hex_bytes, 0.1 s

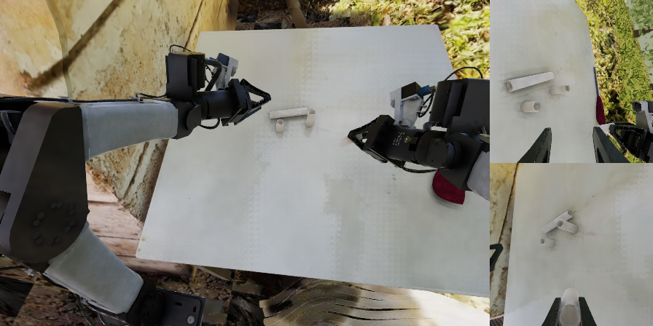R 202 438 302, -43 64 64, 78 62 -10, 19. L 3 418 400, 83 40 39, 50 -84 -22, 42. Camera 553, -7 87 49, 100 8 0

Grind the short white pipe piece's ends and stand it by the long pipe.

81079C8548A9811896F1C7E180B80E7688207678BD
